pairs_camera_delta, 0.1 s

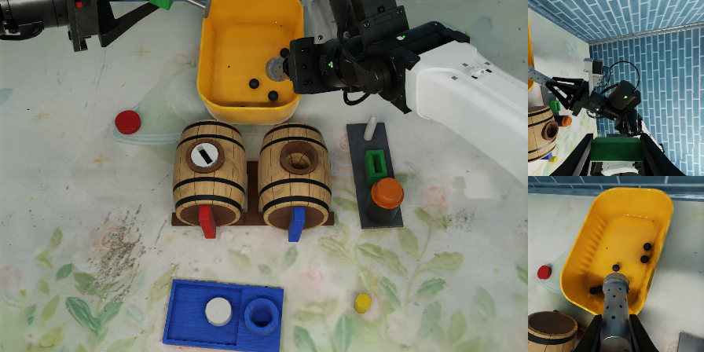R 46 -150 744, -43 -15 89, 90 -18 40, 25. L -109 -191 543, 92 -23 32, 22 -39 -90, 44. Camera 730, 0 -46 -89

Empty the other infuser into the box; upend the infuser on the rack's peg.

R: position x=-8 y=-3 z=+2 rotation rx=+0.7 ry=-0.3 rz=-0.6 grip=-25 | L: position x=+0 y=+0 z=+0 grip=-44
